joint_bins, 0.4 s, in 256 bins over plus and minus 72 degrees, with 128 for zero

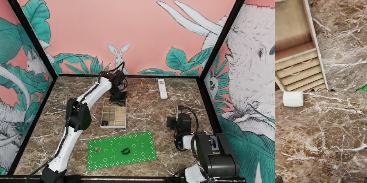R joints 3 86 19 34 8 0, 356 -312 57, 83 -10 -55, -7 -99 8, 91. L joints -31 147 142 -80 18 -20, 429 24 78, -8 -31 -95, -13 -94 31, 18. Camera -111 -60 884, 63 -1 -78, 1 -100 2

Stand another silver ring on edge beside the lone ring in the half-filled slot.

128 128 128 128 128 128 255 128 135 135 127 128 128 39
